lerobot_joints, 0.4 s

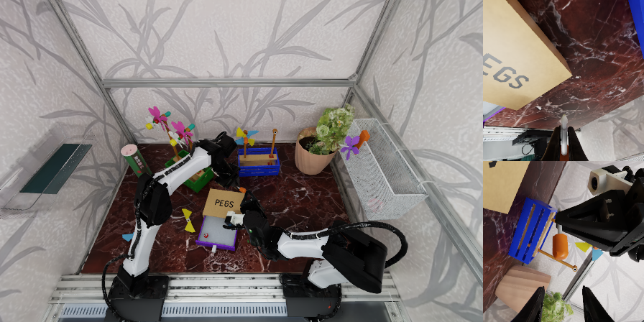R joints 58 79 22 41 51 -103, 282 -97 172, 98 10 -17, 11 45 89, 38. L joints -37 129 121 -69 23 -85, 352 -40 139, -8 -43 -90, 73 -64 25, 5. Camera -134 -61 878, 65 0 -76, -1 -100 0
{"right_j1.pos": 58.4, "right_j2.pos": 78.8, "right_j3.pos": 21.7, "right_j4.pos": 41.3, "right_j5.pos": 50.8, "right_j6.pos": -103.2, "right_grip.pos": 42, "left_j1.pos": -36.6, "left_j2.pos": 128.9, "left_j3.pos": 120.7, "left_j4.pos": -68.9, "left_j5.pos": 23.1, "left_j6.pos": -85.4, "left_grip.pos": 6}

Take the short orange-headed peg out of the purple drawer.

{"right_j1.pos": 58.6, "right_j2.pos": 82.9, "right_j3.pos": 19.7, "right_j4.pos": 49.4, "right_j5.pos": 52.4, "right_j6.pos": -105.4, "right_grip.pos": 42, "left_j1.pos": -37.8, "left_j2.pos": 132.8, "left_j3.pos": 127.1, "left_j4.pos": -71.3, "left_j5.pos": 26.3, "left_j6.pos": -90.6, "left_grip.pos": 0}
